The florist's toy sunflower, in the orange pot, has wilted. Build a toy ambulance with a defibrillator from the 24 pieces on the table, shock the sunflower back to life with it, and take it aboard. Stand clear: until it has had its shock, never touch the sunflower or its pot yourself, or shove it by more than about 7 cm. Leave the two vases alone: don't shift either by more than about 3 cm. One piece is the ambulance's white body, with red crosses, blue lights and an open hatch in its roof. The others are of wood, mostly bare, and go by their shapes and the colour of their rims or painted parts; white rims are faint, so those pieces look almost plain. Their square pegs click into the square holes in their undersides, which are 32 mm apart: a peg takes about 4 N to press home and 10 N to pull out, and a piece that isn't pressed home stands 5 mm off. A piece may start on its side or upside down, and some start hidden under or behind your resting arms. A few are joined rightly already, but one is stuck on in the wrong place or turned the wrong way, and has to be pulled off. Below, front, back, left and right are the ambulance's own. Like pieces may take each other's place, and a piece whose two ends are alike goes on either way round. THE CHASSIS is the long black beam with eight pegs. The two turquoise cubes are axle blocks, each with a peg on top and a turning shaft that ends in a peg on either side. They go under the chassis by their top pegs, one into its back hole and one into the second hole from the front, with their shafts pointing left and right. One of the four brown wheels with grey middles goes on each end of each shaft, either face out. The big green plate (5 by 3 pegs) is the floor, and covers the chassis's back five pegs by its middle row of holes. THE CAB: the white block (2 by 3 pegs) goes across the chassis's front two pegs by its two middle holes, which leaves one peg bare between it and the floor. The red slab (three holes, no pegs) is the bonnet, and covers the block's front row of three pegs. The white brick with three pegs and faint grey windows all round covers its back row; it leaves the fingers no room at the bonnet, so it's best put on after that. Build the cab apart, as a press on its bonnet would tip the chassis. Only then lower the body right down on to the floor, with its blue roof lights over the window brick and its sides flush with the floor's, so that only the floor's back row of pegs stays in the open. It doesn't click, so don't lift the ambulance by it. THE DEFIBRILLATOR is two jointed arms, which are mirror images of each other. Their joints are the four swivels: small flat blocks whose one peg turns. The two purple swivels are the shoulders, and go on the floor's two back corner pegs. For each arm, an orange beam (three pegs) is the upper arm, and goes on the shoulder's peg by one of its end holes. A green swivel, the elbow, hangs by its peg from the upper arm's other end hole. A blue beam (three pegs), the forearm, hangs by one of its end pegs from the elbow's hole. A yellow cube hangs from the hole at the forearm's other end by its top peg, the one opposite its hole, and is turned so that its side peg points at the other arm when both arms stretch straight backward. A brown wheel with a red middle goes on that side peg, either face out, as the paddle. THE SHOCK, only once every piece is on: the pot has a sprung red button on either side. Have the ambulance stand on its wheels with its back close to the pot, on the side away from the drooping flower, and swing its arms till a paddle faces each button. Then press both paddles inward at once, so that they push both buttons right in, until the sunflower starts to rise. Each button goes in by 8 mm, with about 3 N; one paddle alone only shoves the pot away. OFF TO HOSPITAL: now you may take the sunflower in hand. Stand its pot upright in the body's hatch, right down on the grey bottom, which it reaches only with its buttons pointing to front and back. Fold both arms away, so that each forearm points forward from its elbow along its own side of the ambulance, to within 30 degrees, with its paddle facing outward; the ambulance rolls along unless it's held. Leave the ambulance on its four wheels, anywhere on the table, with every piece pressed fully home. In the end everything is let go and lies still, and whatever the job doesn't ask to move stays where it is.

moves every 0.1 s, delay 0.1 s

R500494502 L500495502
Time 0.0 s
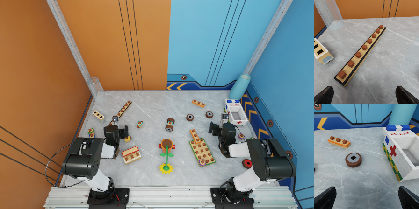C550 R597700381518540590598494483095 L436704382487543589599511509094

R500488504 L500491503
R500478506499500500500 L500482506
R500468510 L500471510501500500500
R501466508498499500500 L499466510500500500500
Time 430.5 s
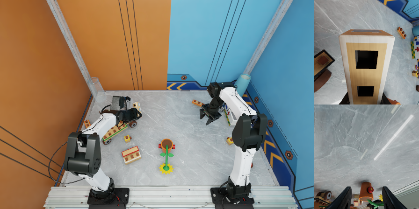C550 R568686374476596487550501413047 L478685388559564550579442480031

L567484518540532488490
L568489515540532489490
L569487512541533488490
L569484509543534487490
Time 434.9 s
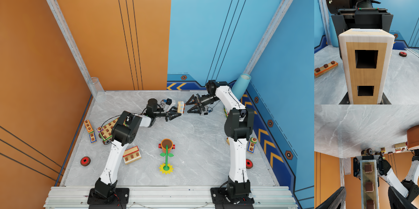C550 R544680395416553494501491400065 L538688394600502501501495400031

R497486501502500505500 L498504501504500499490
R497486501502501505500 L498504501504500499490
R497486501502501505500 L498504501504500499490
R497487501502500505500 L498504501504500499490
R497487501502500505500 L498504501504500499490
R497487500502500505500 L498504501504500499490
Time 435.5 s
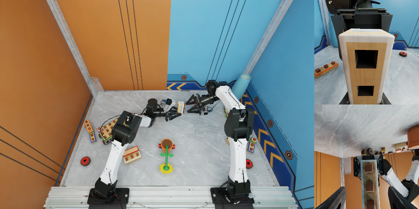C550 R544680395415553494501491400065 L538688394600502501501496400031

R497487500502500504500 L498504501503500499490
R497487500502500504500 L499502501
R497487500502500504500
R497487500502500504500 L499499501
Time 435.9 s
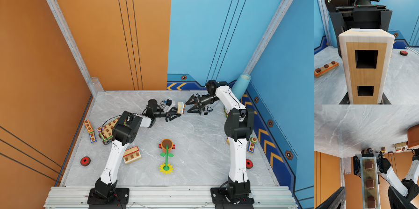C550 R544680395415553494501491400065 L538689394600502501501497400031

R497487500502500504500 L498499501
R498488501502500504500 L499499501
R498489501502500503500
R499490500502500502500
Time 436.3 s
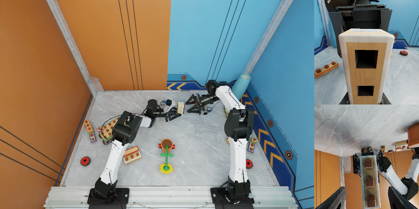C550 R543678395414551494502492400065 L538689394600502501501498400031

R500492500 L498499501
R500493500
R500493500
R497493499503500501500
R494493498503500502500
R492493497504500502500
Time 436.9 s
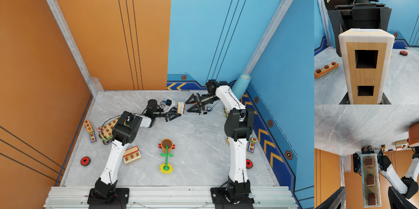C550 R543678395414550495501492400065 L538689394600501501501498400031

R490492496505500502500
R489491496506499502500
R492491498506500502500
R495492500505500502500
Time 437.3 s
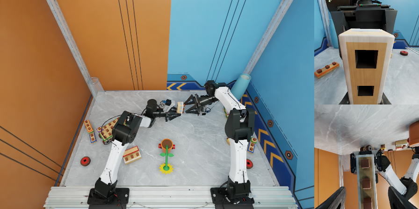C550 R540678394413550495502494400065 L538688394600501501501499400031

R498493501503500501500
R499493501
R499493501
R499493501
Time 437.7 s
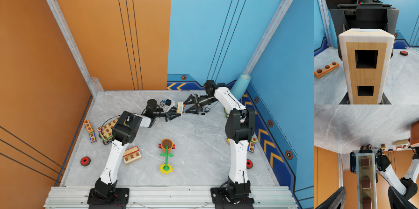C550 R540678394413549496502496400065 L538688394600501501501499400031

R499493501
R499494500
R499494500
R499494500
R499494500
R499494500
R499494500
R499494500
R499495500
R499495500
R499496500
R500498501
hold
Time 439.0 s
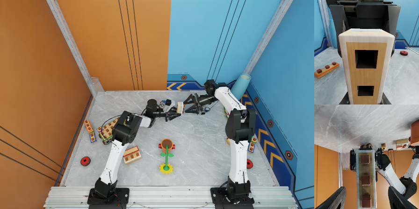C550 R540676394413549496502496400065 L538688394600501501501499400031

hold
R497500501
R494502501
R493502501
R492504500501500501500
R493505500
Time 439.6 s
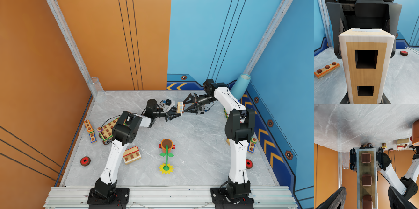C550 R537676394413549496503498400065 L538688394600501501501499400031

R494507500
R493508500
R492509499
R495507499
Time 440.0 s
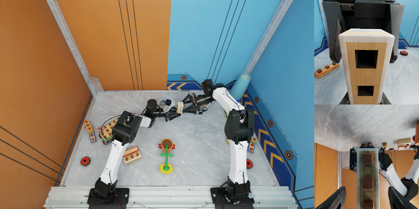C550 R536677394412548497503498400065 L538688394600501501501499400031

R497505500
R500504500
R501504500
R501505499
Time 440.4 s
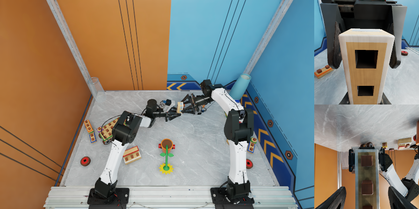C550 R534677394412548497503498400065 L538688394600501501501499400031

R501505499
R501505499
R501505499
R501505498
R501505498
R501505498
R501505498
R501505499
R501504499
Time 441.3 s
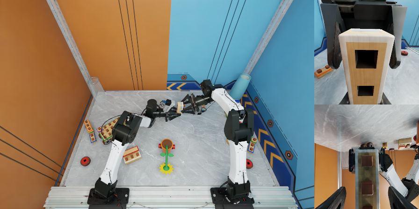C550 R534678394412548497503498400065 L538688394600501501501499400031

R501503500
R501503500
R501503500
R501503500
R501502500
R501502500
R501502500
R501502500
R501502500
R501502500
R501502500
R501502500
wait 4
R501501501500500500460
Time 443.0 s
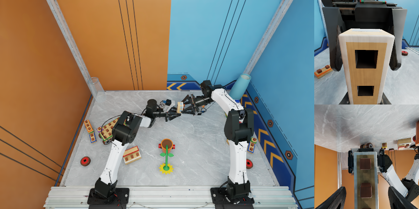C550 R534678394412548496503497400065 L538689394600501501501499400031

R501501501500500500460
R500501500500500500460
R500501500500500500469
R500501500500500500469
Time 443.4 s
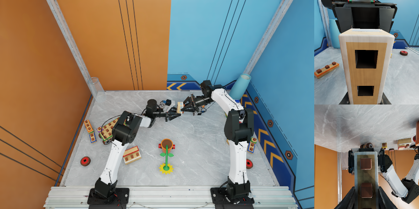C550 R534678394412548496503497400031 L538689394600501501501499400031

R501500500500500500469
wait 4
L500500500500500500515
L500500500500500500515
L501500500500500500514
